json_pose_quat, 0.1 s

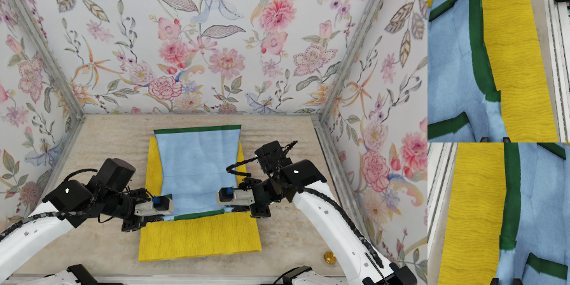R 182 -125 218, 3 61 -79, 98 15 16, 10. L 158 82 209, 10 -65 -75, -99 1 -13, 10. Camera -133 -64 877, 64 0 -77, 0 -100 0
{"right": {"position": [0.182, -0.125, 0.218], "rotation": [0.189, -0.597, -0.735, -0.260], "gripper": 0.010}, "left": {"position": [0.158, 0.082, 0.209], "rotation": [0.202, 0.642, -0.681, 0.288], "gripper": 0.010}}

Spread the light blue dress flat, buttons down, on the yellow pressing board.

{"right": {"position": [0.146, -0.124, 0.184], "rotation": [0.242, -0.592, -0.738, -0.213], "gripper": 0.007}, "left": {"position": [0.129, 0.077, 0.184], "rotation": [0.245, 0.629, -0.692, 0.257], "gripper": 0.008}}
